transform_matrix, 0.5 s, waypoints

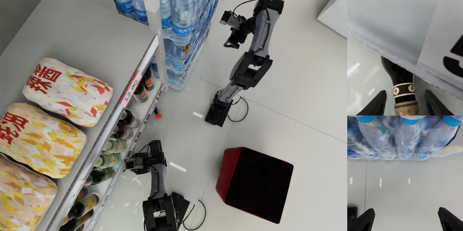R 112 -600 220, 46 -3 -89, 2 -100 5, 92. L 290 174 34, 73 47 -49, 54 -84 -1, 57. Camera 128 4 957, 8 -17 -98, -90 -43 0
right matrix: 0.886 0.024 0.463 0.112 0.044 -0.998 -0.033 -0.600 0.461 0.050 -0.886 0.220; gripper: 0.092
left matrix: 0.420 0.536 0.732 0.290 0.253 -0.844 0.473 0.174 0.871 -0.014 -0.490 0.034; gripper: 0.057

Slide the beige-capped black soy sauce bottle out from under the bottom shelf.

right matrix: 0.886 0.024 0.464 0.112 0.044 -0.998 -0.033 -0.600 0.462 0.050 -0.885 0.221
left matrix: 0.440 0.539 0.718 0.285 0.244 -0.841 0.482 0.176 0.864 -0.037 -0.502 0.035; gripper: 0.000
